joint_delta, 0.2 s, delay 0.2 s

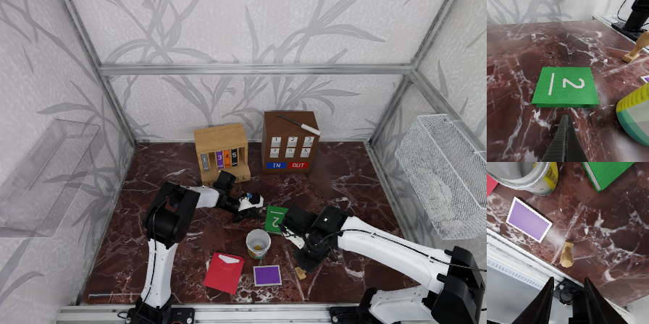R joints 51 78 60 -72 0 11, 137 -134 116, 0 1 -100, 64 -77 -1, 44. L joints -24 125 71 -12 58 62, 335 0 26, -15 -86 -48, -98 17 0, 0. Camera -119 59 889, 64 0 -77, -1 -100 0

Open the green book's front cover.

R501500500501500500499 L489517501533495480500
